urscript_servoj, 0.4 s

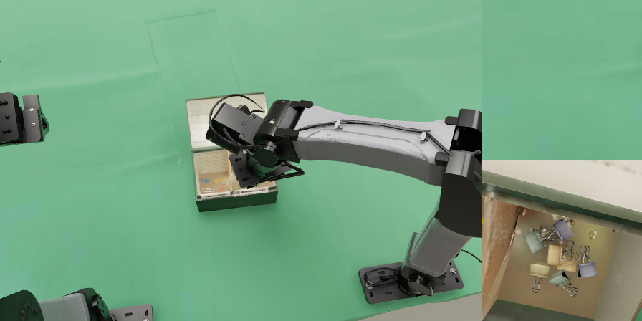R joints 55 101 80 -57 15 40, 243 -32 122, 31 1 -95, 21 -98 6, 31. L joints 13 77 99 -85 6 10, 275 356 313, 44 0 -90, 2 -100 1, 92. Camera -97 54 799, 48 -7 -88, -15 -99 0
servoj([0.9588, 1.7583, 1.3942, -0.9992, 0.2596, 0.7047]) # right
rq_move(168) # right
servoj([0.2222, 1.3492, 1.7271, -1.4863, 0.1078, 0.1710]) # left
rq_move(0) # left

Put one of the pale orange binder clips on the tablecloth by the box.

servoj([0.9538, 1.7940, 1.4333, -1.0331, 0.2668, 0.7165]) # right
rq_move(171) # right
